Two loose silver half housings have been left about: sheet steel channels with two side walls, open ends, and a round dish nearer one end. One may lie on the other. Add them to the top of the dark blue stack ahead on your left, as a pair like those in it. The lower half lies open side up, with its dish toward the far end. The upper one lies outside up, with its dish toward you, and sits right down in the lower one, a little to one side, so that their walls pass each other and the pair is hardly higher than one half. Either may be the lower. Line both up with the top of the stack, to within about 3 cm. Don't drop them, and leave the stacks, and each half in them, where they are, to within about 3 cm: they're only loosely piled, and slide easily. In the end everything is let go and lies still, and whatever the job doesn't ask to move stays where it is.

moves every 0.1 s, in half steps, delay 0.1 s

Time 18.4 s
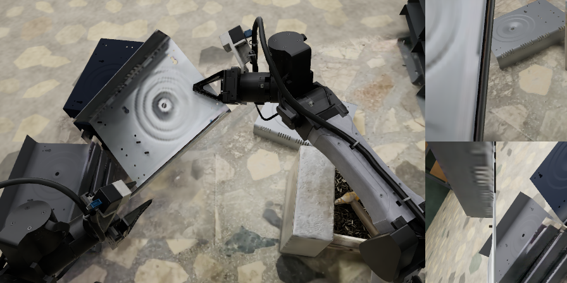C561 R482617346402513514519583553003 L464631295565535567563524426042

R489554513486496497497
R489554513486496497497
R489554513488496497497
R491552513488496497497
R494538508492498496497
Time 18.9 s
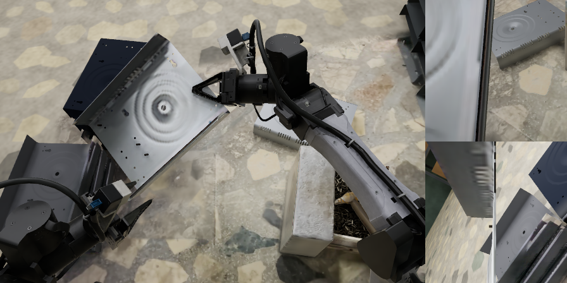C561 R481621346402514512518585550003 L464631295565535567563524426042

R498516502
R502494498
R502488496
R502488496
R502488496
R502488496
R502488496
R502490496
R502490496
R502490496
R502490496
R502490496
R502490496 L494508508502502500500
R502490498 L491518519502504502500
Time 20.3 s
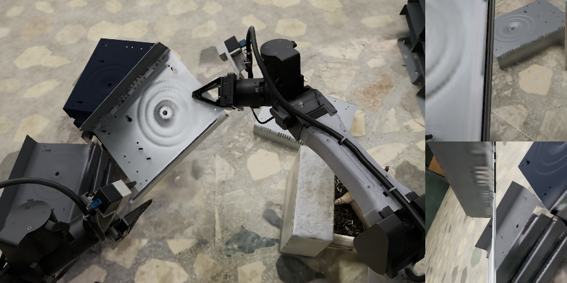C561 R481625347402516511519586547003 L464631295565534568563524426042

R502490498 L494532526500506504500
R502490498 L504538528500510502500
R502492498 L514548533498510502500
R502492498 L520552533496508500500
R500492498 L524548531496506500500
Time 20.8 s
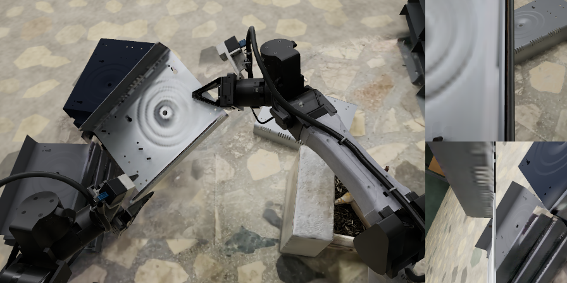C561 R481625347402516511519586547003 L463638301565533568562528427042

R500492498 L524546527
R502492498 L513532519494500500500
R500492496 L503522510492496498500
R500492498 L498508506494496498500
R500494498 L498506504496496498500
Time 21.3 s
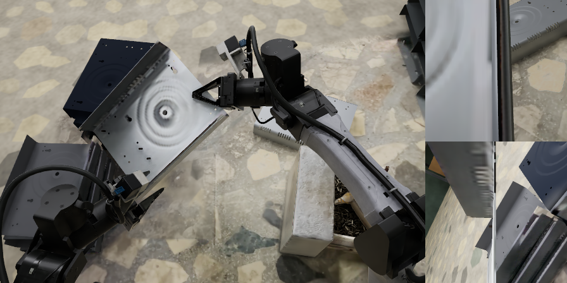C561 R481625347402515511519586548003 L466644305567534566560529425042

L500504504496498498460
L500504502496498496460
L500504502496498498484
L498502504
L496502504
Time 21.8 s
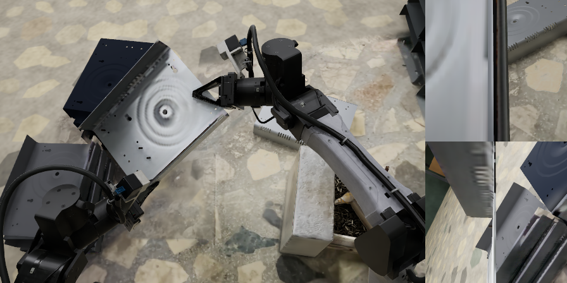C561 R481624347402515511519586548003 L467644305567534566560527425003

L496500504
R500500500498500500537 L496500504
R500500500498500500537
R500504502498500500523
R498514504 L498492500
R498514504 L498492500
R498514504 L498492500
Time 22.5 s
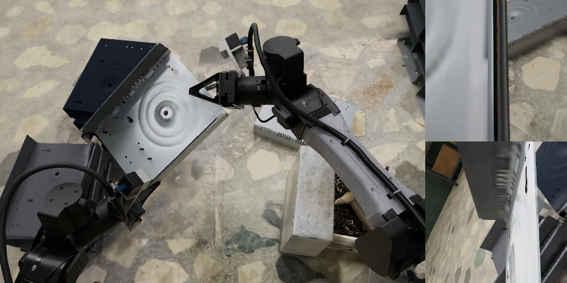C561 R481622347402514511518586548039 L467645305567536565561524424003

R522512501 L498492500
R546510497 L498492500
R572506492500500496500 L498494500
R585504489 L500494500
R569510486 L500494500
R568526490496498494500 L504492498
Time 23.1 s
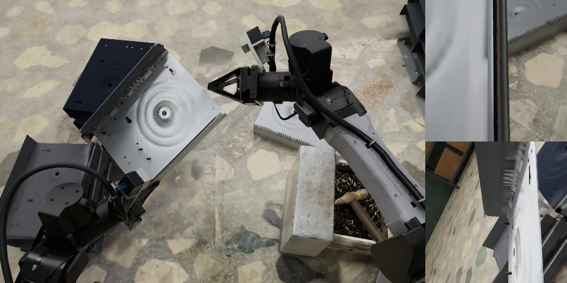C561 R493616345402512513517585550039 L466647306565538566562524426003

R568554500487500491500 L508484494506508498498
R571570510483504491500 L508484494506508496498
R575574517481508491500 L501472512502502498498
R577576517479510491500 L492462533498496500498
R579576519479510491500 L483448551494488502498
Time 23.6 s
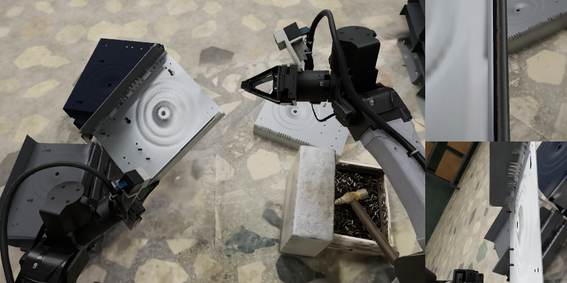C561 R509614342402513515518586548039 L465647307564539566563523426003

R553572519483506491500 L486446541500490502498
R551576521484508493500 L483442547500486502498
R558586525482510493500 L476438560496482502498
R572592526478514493500 L469436580492474504498
R558582525480512493500 L472450562496478502498
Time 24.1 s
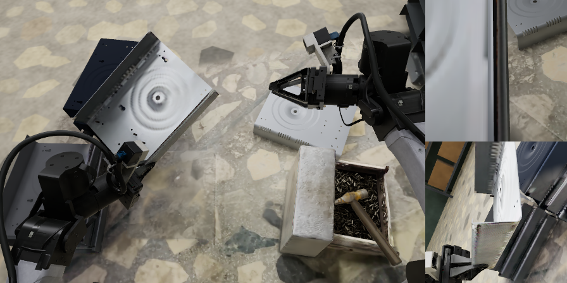C561 R523618344403515520523588542039 L463642318558547566567518428003

R554584525480510493500 L472454562496476502498
R558590527482510495500 L468452568492474502498
R568598530480512495500 L465446586490470503498
R554592527480512495500 L470454568494474502498
R552592527480510495500 L468460566496472502498
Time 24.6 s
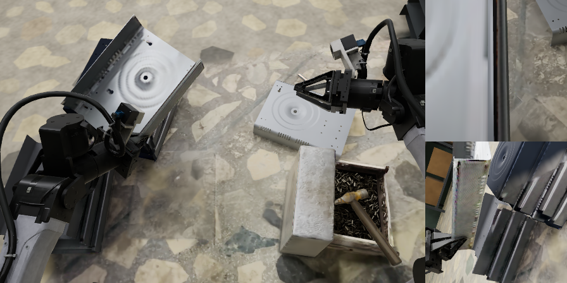C561 R536624347406518528527590535039 L459638333547556568576514436003

R558602529480512495500 L468460570494472502498
R568612534478514497500 L465458586492468502498
R554606531478510497500 L470466566494472502498
R550608531478510497500 L468472564494470502498
R556618535476510497500 L466472566492468502498
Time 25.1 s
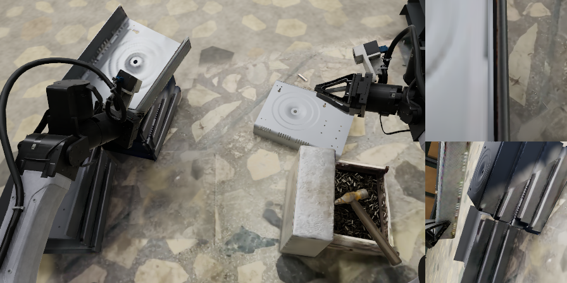C561 R547630350408520535531590531039 L456636346537563568583510445003

R569634540472512500500 L467472582492466502498
R554626535472510500500 L470478564496470504498
R552628529472510500500 L469488558494470502498
R554626527474510500500 L469494558492468500498
R566636528472512500500 L470496570490464499498
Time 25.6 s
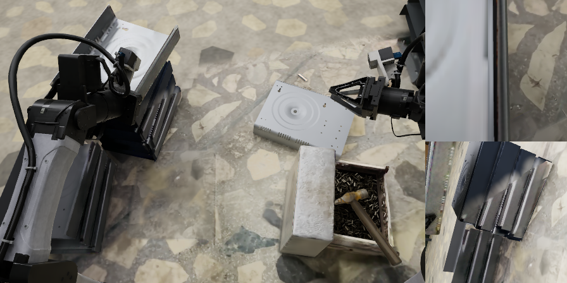C561 R558638355411522541534591525039 L453636360527570566590507457003

R554628525472510502500 L471496554492470500498
R551630521472510502500 L473504544492472498498
R553630521474510502500 L472504540494472498498
R564638524472514502500 L473506546494470496498
R551628519474510502500 L472504536496474498498
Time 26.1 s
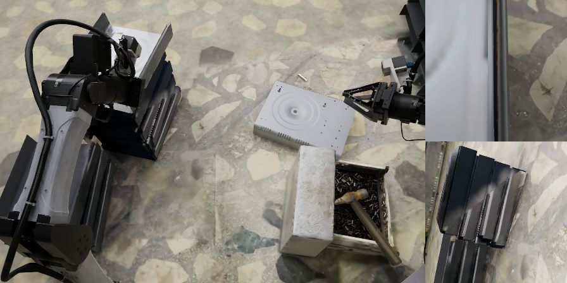C561 R569647359415524547536592518039 L452640370521575562595501467003

R549632515472510502500 L473498522498480502498
R553636515474512500500 L477488509502484504498
R563646516472516500500 L478480505506488504498
R549632511472512500500 L478478505506488506498
R530618506472508502500 L478478505506488506498
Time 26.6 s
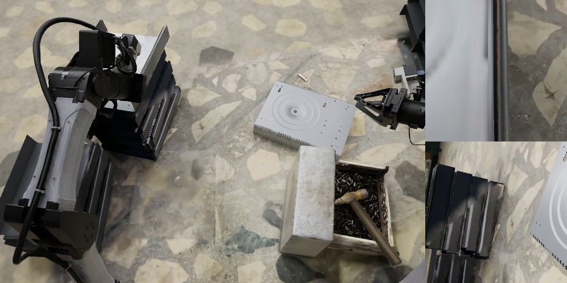C561 R580657362419526552537592512039 L451643374519577560596498473003

R531622508474508500500 L480480503506490504498
R543636511472512500500 L486488503502494504498
R559652516470516498500 L492494500
R547636509472514498500 L498496500
R528614502474510500500 L502504502
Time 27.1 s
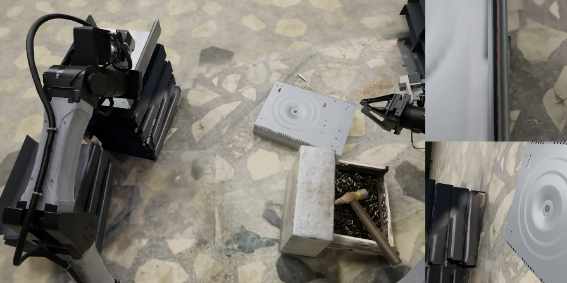C561 R587667365422529555537593504039 L448640374514576563597501477003

R526616506476510497500 L502510500
R533634512472512498500 L502510500
R539650514468516498500 L502510500
R539644512468516498500 L502510500
R531628510470514498500 L502508500
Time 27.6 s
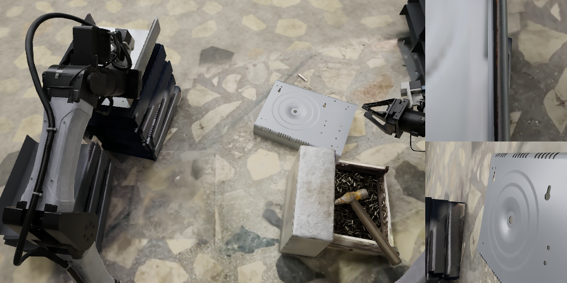C561 R592677368426533558540592499039 L448639374514576564597501477003

R523616509472512500500 L502506500
R519610509474512500500 L502504500
R516600507476510499500 L502504498
R514596503476510499500
R512594503476508499500
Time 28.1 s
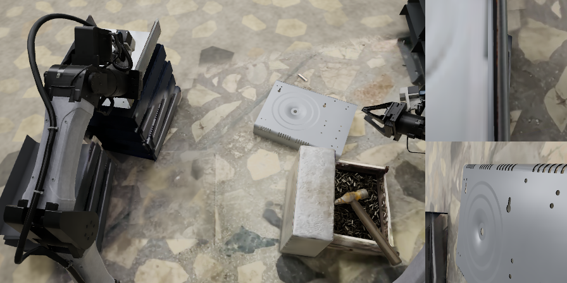C561 R595684371429537560542590493039 L448640375514577563597501477003

R512594503476508499500
R512596503476508501500
R510594499476508501500
R508590498478506501500
R506582496480506501500
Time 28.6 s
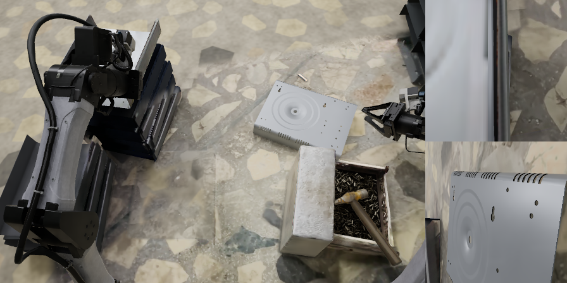C561 R597688373431540561543590490039 L448640375514577563597501477003

R506580494480506501500
R506580492480506503500
R504580492478504503500
R501572490480504503500 L502494500
R500552492486502503500 L500494500
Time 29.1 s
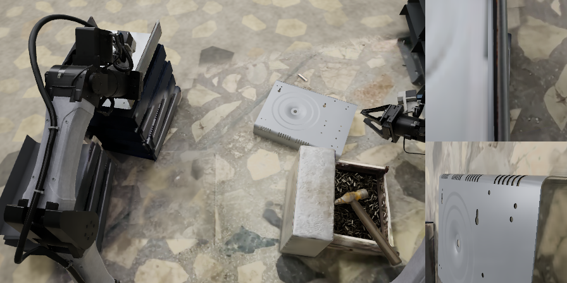C561 R598693373432542560543589486039 L448641374514577562597501477003

R500524494494502500500 L500494500
R498512494 L502494500
R498510494 L500494500
R498506494 L500494500
R498502496 L500494500
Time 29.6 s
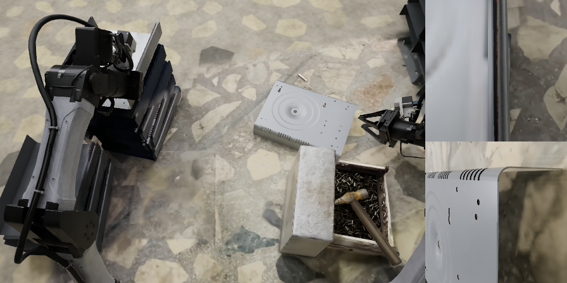C561 R598698372433545559542589481039 L448641374514577562597501477003

L500494500
L500494500
L500494500
L500494500
R500496500 L500494500
L500494500
L500494500
R498496500 L500494500
R498496500 L500494500
L500496500
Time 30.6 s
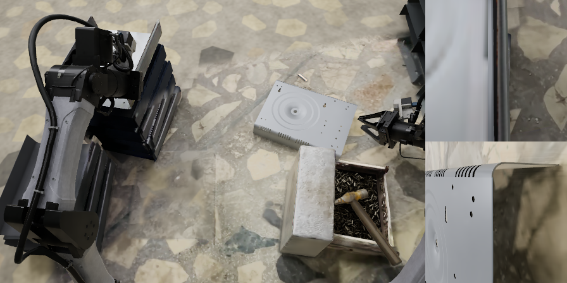C561 R598698372433545559542589481039 L448641374514577562597501477003

R500496500
R500496502
R500496500
R489502515 L502510498
R480506527 L504520498
R468514536 L504532496
R462522538 L501540488494500500498
